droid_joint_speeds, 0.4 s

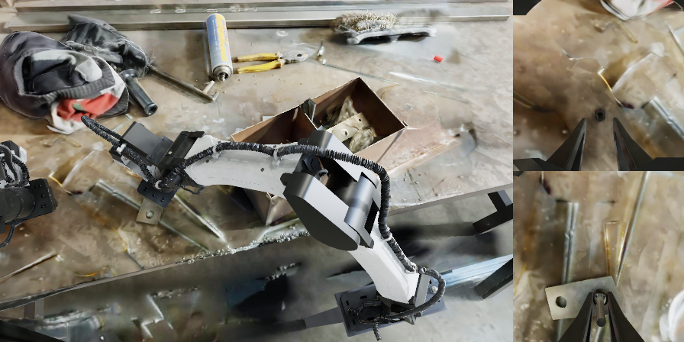R joints 51 130 101 -33 0 0, 341 113 29, 29 35 -89, 78 -63 1, 19. L joints 5 90 48 -20 0 0, 357 345 47, 48 5 -88, 10 -99 0, 37. Camera 3 -6 700, 43 -14 -89, -23 -97 4

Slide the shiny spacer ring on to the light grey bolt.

[0.00, 0.00, 0.00, 0.01, -0.01, -0.01, 0.84, 0.01, 0.10, -0.09, 0.19, 0.02, 0.01, 0.61]
